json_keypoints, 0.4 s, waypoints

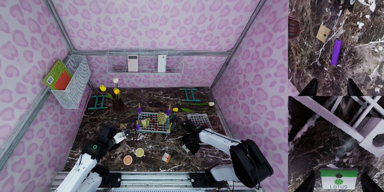R 187 -224 13, 1 1 -100, -80 -59 -1, 67. L 211 246 128, 55 -6 -83, -78 -38 -49, 43. Camera -81 59 886, 63 1 -77, 0 -100 -1
{"right": {"points": [185.8, -224.8, 133.4, 221.9, -198.0, 14.0, 152.0, -249.8, 12.9]}, "left": {"points": [144.4, 253.7, 227.6, 185.6, 233.8, 112.2, 235.4, 258.0, 143.3]}}

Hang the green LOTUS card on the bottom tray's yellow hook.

{"right": {"points": [185.8, -224.8, 133.4, 222.2, -197.8, 14.0, 151.7, -250.0, 12.9]}, "left": {"points": [191.7, 258.6, 233.6, 193.7, 245.0, 110.1, 253.1, 263.2, 125.7]}}
